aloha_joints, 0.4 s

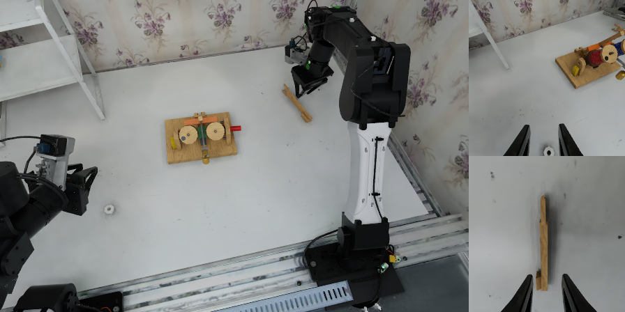R joints -7 133 117 -70 -5 -24, 465 -344 66, 9 8 -99, 29 -95 -5, 31. L joints -9 34 28 -24 14 11, 244 223 181, 80 -37 -48, -45 -89 -5, 30. Camera -115 -8 712, 52 -12 -84, -21 -98 0
[-0.154, 0.595, 0.486, -0.414, 0.245, 0.187, 0.32, -0.118, 2.320, 2.047, -1.227, -0.088, -0.421, 0.34]

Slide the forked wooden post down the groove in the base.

[0.319, 0.873, 0.758, -0.795, 0.843, 0.771, 0.32, -0.104, 2.335, 2.048, -1.247, -0.056, -0.411, 0.35]
